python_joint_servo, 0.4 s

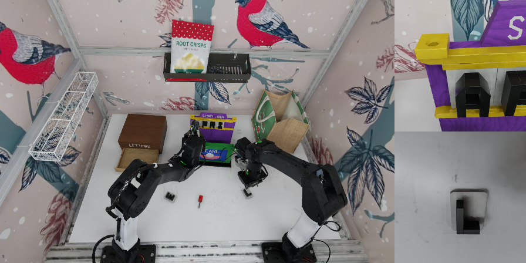R joints 27 99 71 -69 0 5, 245 -182 82, -13 -5 -99, 37 -93 0, 22. L joints -39 109 60 35 -33 -5, 466 53 178, 97 -7 -22, -8 -100 -5, 42. Camera -128 72 919, 63 -3 -78, -2 -100 2
right.servo_j([0.470, 1.723, 1.234, -1.207, 0.000, 0.087])
right.gripper.move(0.022)
left.servo_j([-0.687, 1.901, 1.048, 0.603, -0.581, -0.094])
left.gripper.move(0.042)

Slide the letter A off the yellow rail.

right.servo_j([0.470, 1.724, 1.234, -1.207, 0.001, 0.088])
right.gripper.move(0.023)
left.servo_j([-0.679, 1.904, 1.051, 0.682, -0.565, -0.079])
